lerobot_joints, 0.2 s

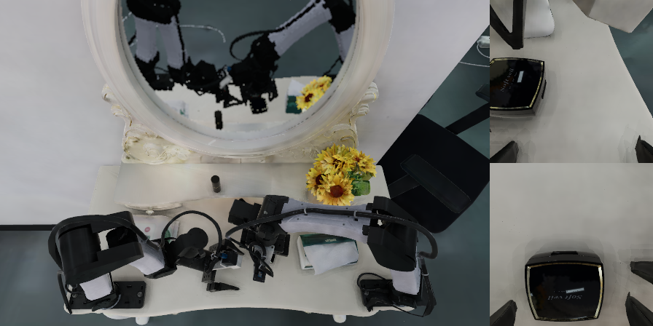R joints 70 119 88 -59 -5 -99, 121 -30 43, -10 3 -99, 20 98 1, 87. L joints -66 106 19 53 31 14, 62 45 23, -18 -86 -47, -98 17 6, 92. Camera -91 37 928, 49 -2 -87, -1 -100 1
{"right_j1.pos": 69.5, "right_j2.pos": 119.3, "right_j3.pos": 88.1, "right_j4.pos": -59.3, "right_j5.pos": -5.3, "right_j6.pos": -98.9, "right_grip.pos": 95, "left_j1.pos": -66.5, "left_j2.pos": 105.5, "left_j3.pos": 19.0, "left_j4.pos": 52.9, "left_j5.pos": 31.1, "left_j6.pos": 14.5, "left_grip.pos": 100}

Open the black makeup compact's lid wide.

{"right_j1.pos": 68.9, "right_j2.pos": 119.8, "right_j3.pos": 85.1, "right_j4.pos": -57.3, "right_j5.pos": -6.8, "right_j6.pos": -100.0, "right_grip.pos": 95, "left_j1.pos": -66.1, "left_j2.pos": 105.0, "left_j3.pos": 18.7, "left_j4.pos": 53.5, "left_j5.pos": 31.6, "left_j6.pos": 15.5, "left_grip.pos": 100}
